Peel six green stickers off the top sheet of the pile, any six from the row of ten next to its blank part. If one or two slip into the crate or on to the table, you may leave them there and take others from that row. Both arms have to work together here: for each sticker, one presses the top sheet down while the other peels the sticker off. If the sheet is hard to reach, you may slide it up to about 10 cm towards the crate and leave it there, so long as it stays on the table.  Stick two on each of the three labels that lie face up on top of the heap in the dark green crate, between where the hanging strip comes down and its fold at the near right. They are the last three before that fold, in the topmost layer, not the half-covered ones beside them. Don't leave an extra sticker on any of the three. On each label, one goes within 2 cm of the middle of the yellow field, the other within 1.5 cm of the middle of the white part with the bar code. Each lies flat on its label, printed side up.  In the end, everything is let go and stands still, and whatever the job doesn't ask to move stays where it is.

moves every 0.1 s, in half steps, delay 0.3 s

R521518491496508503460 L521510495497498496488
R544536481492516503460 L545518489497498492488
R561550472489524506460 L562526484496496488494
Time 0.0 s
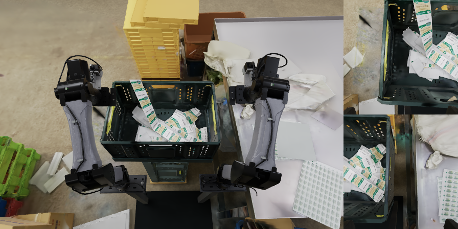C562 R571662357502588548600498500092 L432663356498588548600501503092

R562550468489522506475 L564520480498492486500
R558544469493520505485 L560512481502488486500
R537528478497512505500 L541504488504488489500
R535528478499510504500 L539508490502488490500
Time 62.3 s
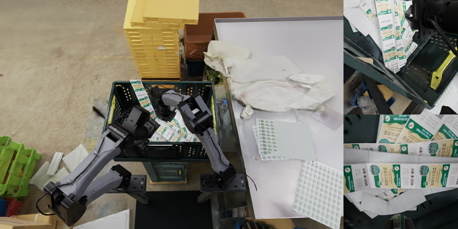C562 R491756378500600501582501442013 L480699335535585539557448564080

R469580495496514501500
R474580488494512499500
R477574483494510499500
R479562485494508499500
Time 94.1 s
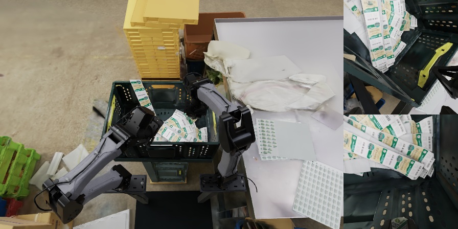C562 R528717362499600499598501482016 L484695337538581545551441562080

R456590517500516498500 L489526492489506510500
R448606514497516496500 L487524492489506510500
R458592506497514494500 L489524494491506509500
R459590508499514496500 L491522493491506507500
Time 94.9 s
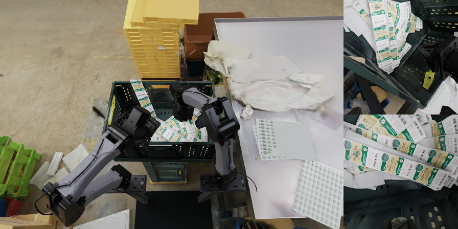C562 R513737368498600500596502472016 L481696336536582543553443563080

R450582520504516499500 L495520495491506507500
R444596519504516499500 L495520495491506507500
R457584507500512498500 L495520495491504507500
R458588506499514496500 L497520494493504507500
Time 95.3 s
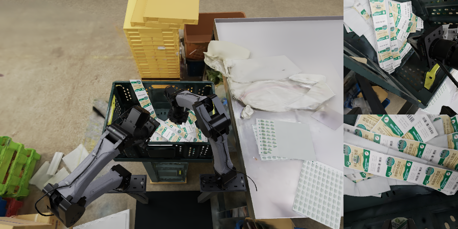C562 R508746369499600499594500467016 L480696336536583543554444563080

R457590511500514498500 L497518496493504507500
R451604512502516498500 L497516496495504505500
R465588499499512496500 L498512498
R475594494497510496500 L498508498
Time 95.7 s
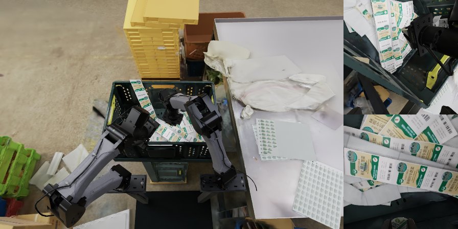C562 R501755371499600499593501463016 L480697336536584542555445563080

R479594497499510496500
R480604501500510498500
R489592492499508496500
R494584489499506496500
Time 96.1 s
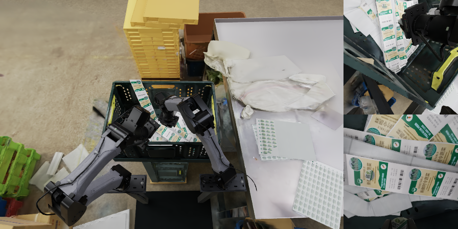C562 R496764373498600499591501459016 L480699335535585539557448563080

R495574491
R497574490
R500574486
R502568484
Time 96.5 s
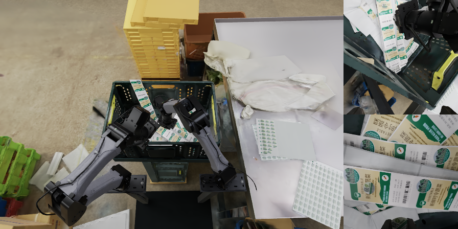C562 R494773374498600500590501457016 L479699335535586539557448563080

R500560486
R500558486
R500558486
R503560481497502494500
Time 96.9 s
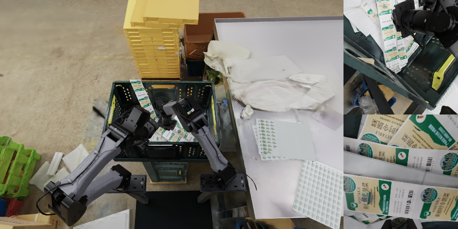C562 R494778374498600500590502456016 L479699335534586539557448563080

R505562481497502494500
R505556479497502494500
R503550481497502494500
R503544481497500494500
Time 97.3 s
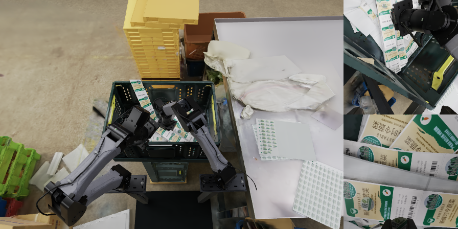C562 R493780375498600501590503456016 L479699335535585539557448563080

R503544481497500494500
R505544479497502494500
R507546477495502495500
R507538479495502495500
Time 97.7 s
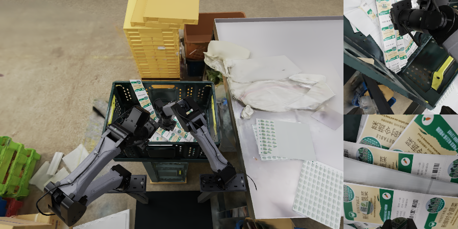C562 R493781375497600501590503456016 L479699335535585539557448563080

R506524487
R504508497
hold
hold
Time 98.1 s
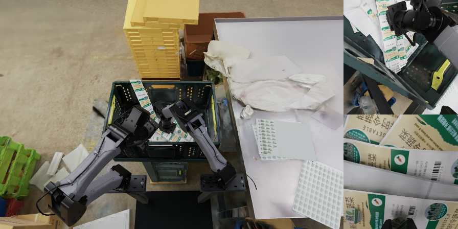C562 R493787372499600498590500456016 L479699335535585539557448563080

hold
R504498499
R504498499
R504500499
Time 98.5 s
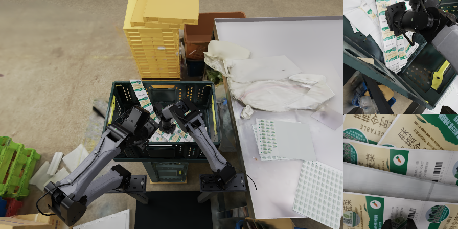C562 R493787373499600499589500455016 L479699335535585539557448563080

R504500499
R504500499
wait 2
R495472509504500501514 L500498500500498500465
R485446521509500505512 L500500500500500500465
R478422530513500508507 L502498500500500500482
R475394532514500510500 L502498500
R474374530514500512500
R481372519512500510500
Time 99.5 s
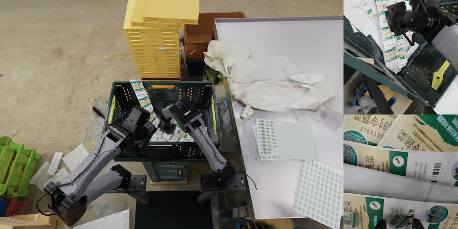C562 R493786373499600500589501455028 L479699335535585539557448563046

R491402505507498505500
R512414486500498500500
R530416473495496497500
R538414468493494495500
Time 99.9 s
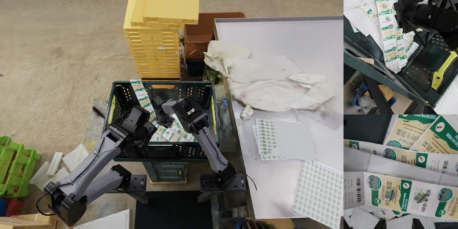C562 R488769379493599509589511456028 L479699335535585539557448563046

R548408470495490495500
R561412472495486495500
R572424469495486493500
R576424470495484495500
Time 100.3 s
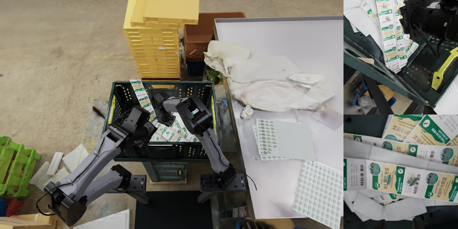C562 R491762376494600507590508456028 L479699335535585539557448563046

R572420471495482495500
R568416471495482497500
R567412474497482496500 L516500500500502498500
R570412471495480497500 L534502499502506498500
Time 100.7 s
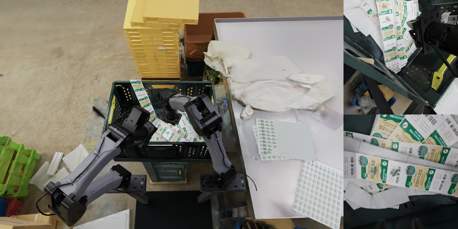C562 R502751371497600504592504461028 L479699335535585539557448563046

R570416469495480497500 L546504499501508496500
R570416467493480497500 L565502504505510493500
R569416465493480495500 L580502510509510493500
R567416463493480495500 L593500512513512490500
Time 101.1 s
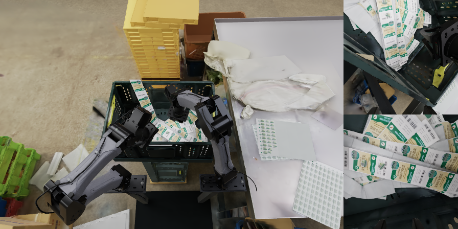C562 R510740370498600503594504466028 L482700334536586536559449563046

R552438468493484497500 L568496518513506490500
R552438470494484499500 L568492522513504490500
R556434469496484499500 L576492521515506490500
R564422470496484499500 L595496516515510490500
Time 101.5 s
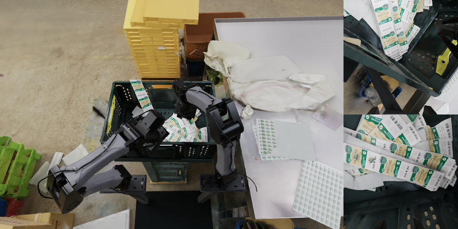C562 R520728367499600502596502473028 L495702331542586531564448557046

R551432474498486500500 L578488518514506488500
R559438475498488500500 L580482522516506485500
R567442477500488500500 L586480521516508483500
R580438478500490502500 L604484516514512484500
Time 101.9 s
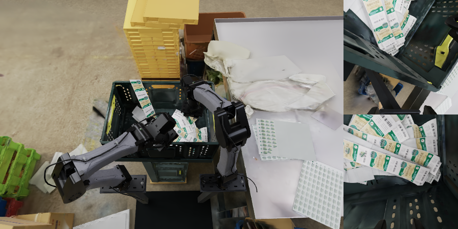C562 R528721365500600500597500477028 L505705330544585529567447552046

R564446480502490502500 L584484517514508486500
R565460476500490500500 L586482517514508484500
R571474475498492500500 L589482515514510484500
R587478472498494500500 L605486512514514484500
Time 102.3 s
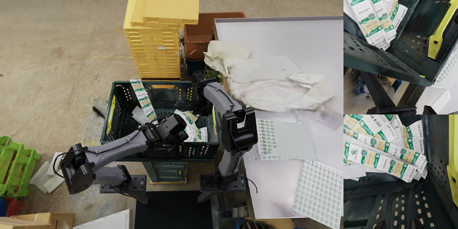C562 R539714364500600500598500478028 L517706330549583527568444547046

R571482473 L585486513512510486500
R569484473500494502500 L587484511512510484500
R569488473500492502500 L593484510514512484500
R583490473500494502500 L606488506514516484500
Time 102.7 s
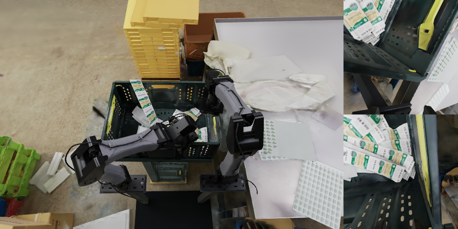C562 R551712363501600500597499476028 L528707330554580526569441541046

R565490478 L588488507512514486500
R561490476502496502500 L588488507512516484500
R565492474502498502500 L594486504512518484500
R577494472502500502500 L609490499512522484500
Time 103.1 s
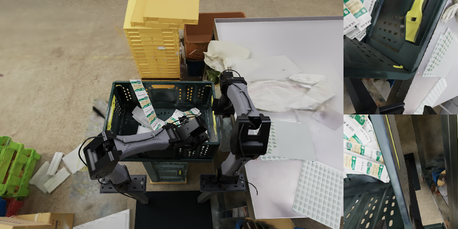C562 R564713361501600499597499474028 L540708330558578524569438537046

R561492478 L590490496512520486500
R559494479504502501500 L588490496512520486500
R563498476506504501500 L592490496512520486500
R577504472506510501500 L609494497512524484500
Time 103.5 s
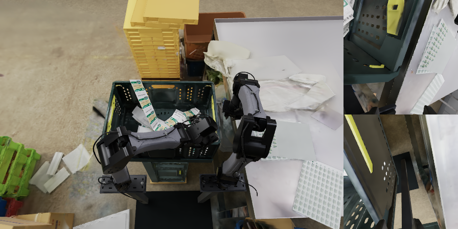C562 R574713358500600498596499471028 L550709330561576522569435532046

R559502479508506499500 L588494495510520486500
R556502483510506498500 L586500495510520486500
R562504482510510498500 L590500496510520486500
R576508478510516498500 L607504496512522484500
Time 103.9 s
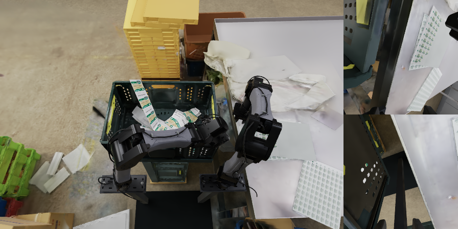C562 R585714354500600497593499464028 L562709330566573519568432526046

R562506482508512499500 L586504495510518486500
R558512483508510499500 L582512493510518486500
R562516482506512499500 L587516497510516484500
R575522476506516499500 L601522501509516482500
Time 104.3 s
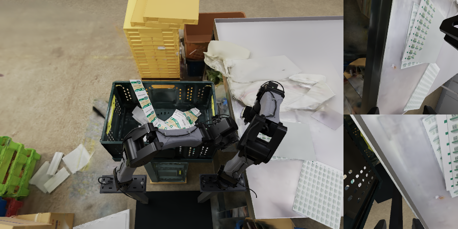C562 R598715350501600499588499453028 L576712330570570515567429519046

R562520482504514499500 L583518497510514484500
R561516487506512499500 L579522498510514484500
R569514487506514497500 L581522500510512484500
R583514485508516497500 L594528504509512482500
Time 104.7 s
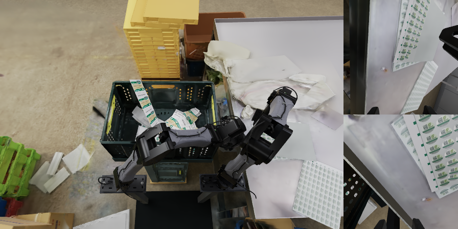C562 R608718345501600499583499444028 L586717330573567513566426516046

R574506493509514495500 L575526501508510485500
R576502496511512492500 L569532500508510487500
R580504496511514492500 L571532501508510485500
R592510492511516492500 L583534503509510482500
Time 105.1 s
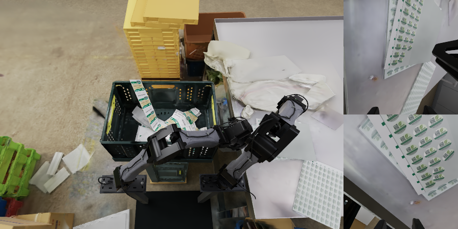C562 R618722340500600498576499436028 L597722331576564512563423514046

R594526490509518493500 L587544501510510484500
R586536493509516493500 L587550497508508487500
R559524503509508493500 L564534494508508489500
R546524507509504493500 L553532492507506491500
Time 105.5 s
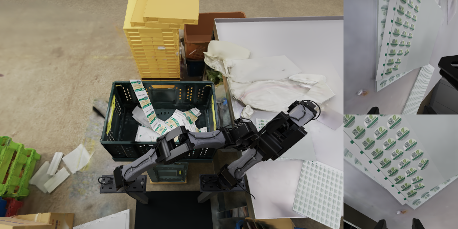C562 R627725337501600499570498429028 L605726332578561511560421512046

R538526512509500493500 L551532492507506493500
R532534511509500493500 L558534493505506495500
R528542508507498495500 L549550488504504499500
R519542507507498495500 L530564487503504504500
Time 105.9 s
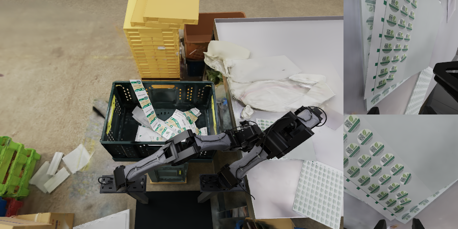C562 R635731336502600499565498424028 L616731333582556511556417510046

R513546504506498497500 L516570487503504506500
R509536503 L507560491503502506500
R509532503 L503550493
R509528503506498499500 L505540493
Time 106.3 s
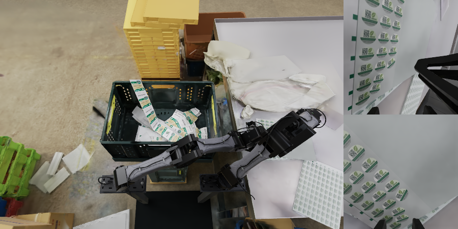C562 R638737336504600500565498424028 L622735332583555510554416509046

R506530501 L507536495
R504526497 L507536495
R502518498 L507538495
R502510500 L507534495
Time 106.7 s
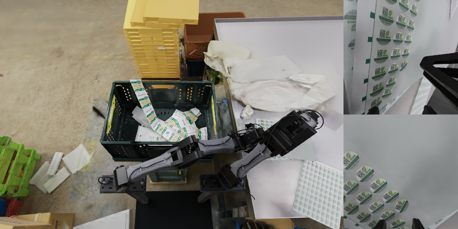C562 R639741337504600501565498424028 L622739332582557510556418509046

R500508500 L509532495506502497500
R498508500 L510536497506502497500
R498506500 L510536497506502497500
R498504502 L510530497505502495500
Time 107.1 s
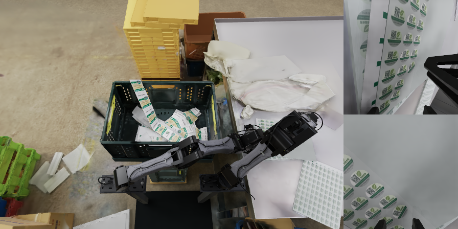C562 R639742337505600501565498424028 L621741332581558509557418510046

R499502504 L509526495505502495500
R499502504 L507526495506502497500
L507526495506502497500
L507526495506502497500
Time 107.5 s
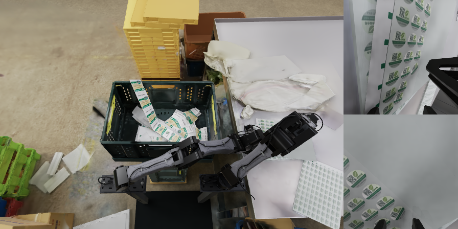C562 R639743336505600502566498424028 L622743332581558509557418510046

L505526495
L501526496
L497526496
L493526497
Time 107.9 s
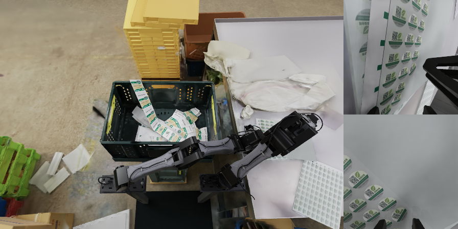C562 R639743336504600502566499425028 L623743332583555510555417509046

L491526497499500506500
L491526497499500506500
L491524497499500506500
L491524497497500507500
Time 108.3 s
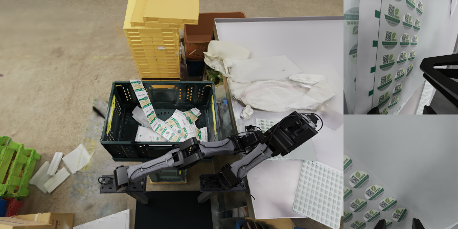C562 R639743336504600502566499425028 L624743332584553510553415507046

L491524497497500507500
L491522497497500507500
L491522497497500507500
L491522497497500507500
L491522497497500507500
L491522497497500507500
L491522497497500507500
L491522497497500507500
L491522497497500507500
L491522497497500507500
R497508496498500502500 L491524497497500507500
R495514493497500505500 L491526497497500507500
R493518491497500505500 L491526497497500507500
R493518491497500505500 L491526497497500507500
R493516493497500505500 L491526497497500507500
R491518493497498505500 L491526497497500507500
R491518493497498505500 L491526497497500507500
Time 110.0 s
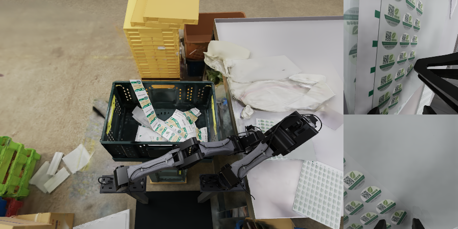C562 R639745336502600501565499424028 L624743332584553511553415506046

R491516493497498505500 L491526497497500507500
R493512495 L491526497497500507500
R493510495 L491526497497500507500
R493510495 L491526497497500507500
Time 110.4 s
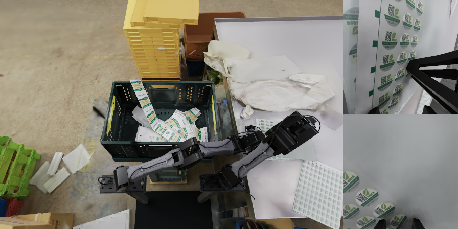C562 R638748335500600500565500424028 L624743332584553511553415506045

R493510495 L491526497497500507500
R493510495 L491526497497500507500
R493510495 L491526497497500507500
R493508497 L491526497497500507500
R493508497 L491526497497500507500
R495508497 L491526497497500507500
R495508497 L491526497497500507500
R495508497 L491526497497500507500
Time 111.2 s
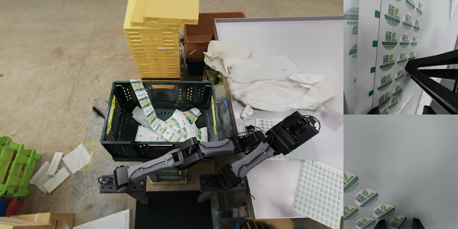C562 R638748335500600500566500425028 L624743332584553511553415506045

R495506497 L491526497497500507500
R495506497 L491526497497500507500
R495506497 L491526497497500507500
R495506497 L491526497497500507500
R495506497 L491526497497500507500
R495506497 L491526497497500507500
R495506497 L491526497497500507500
R495506497498500502495 L491526497497500507500
R495506497498500502495 L491526497497500507500
R495506497498500502495 L491526497497500507500
R497506496498502500495 L491526497497500507500
R497506494496502501495 L491526497497500507500
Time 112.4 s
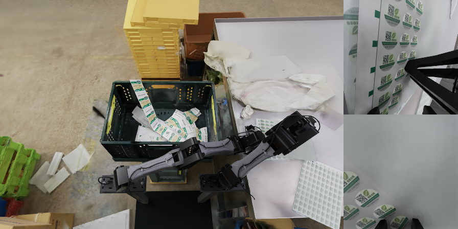C562 R637748335499600500566501425025 L624743332584553511553415506045

R499506494496502501495 L491526497497500507500
R499506494496502501495 L491526497497500507500
R499506494496502501495 L491526497497500507500
R497506496498502500495 L491526497497500507500
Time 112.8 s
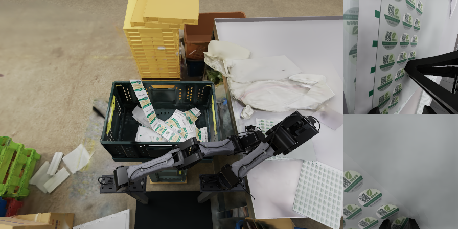C562 R637748335499600501566502425018 L624743332584553511553415506045

R497504496498502500495 L491526497497500507500
R497504496498502500495 L491526497497500507500
R497504496498502500508 L491526497497500507500
R497504496 L491526497497500507500
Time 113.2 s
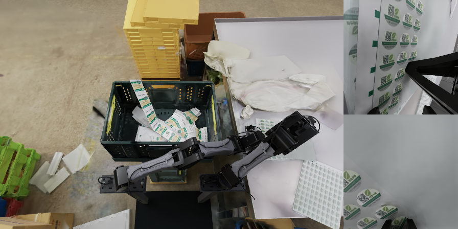C562 R637748335499600501566501425016 L624743332584553511553415506045

R497504496 L491526497497500507500
R497504496 L491526497497500507500
R497504496 L491526497497500507500
R497504496 L491526497497500507500
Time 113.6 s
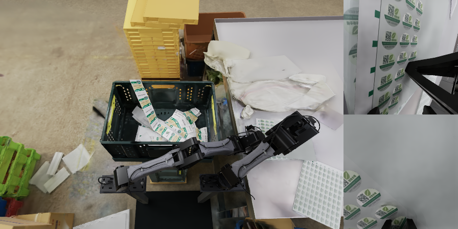C562 R637748335499600501566501425016 L624743332584553511553415506045

R497504496 L491526497497500507500
R497504496 L491526497497500507500
R497504496 L491526497497500507500
R497504496 L491526497497500507500
R497504496 L491526497497500507500
R497504496 L491526497497500507500
R497504496 L491526497497500507500
R497504496 L491526497497500507500
R502494500499500496500 L491526497497500507500
R506482501501500494500 L491526497497500507500
R511470504502502490500 L491526497497500507500
R515458508506502487500 L491526497497500507500
R517454507506502485500 L491526497497500507500
R517450507508502485500 L491526497497500507500
R518450509506500485500 L491526497497500507500
R517450507506500485500 L491526497497500507500
R518450509506502487500 L491526497497500507500
R518452509506502487500 L491526497497500507500
R518450509506502487500 L491526497497500507500
R518450509506500487500 L491526497497500507500
R517454507506500487500 L491526497497500507500
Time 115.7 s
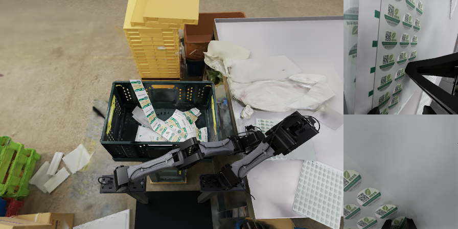C562 R637748335499600501566501425016 L624743332584553511553415506045

R513464506504502489500 L491526497497500507500
R507480503 L491526497497500507500
R502496500 L491526497497500507500
L491526497497500507500
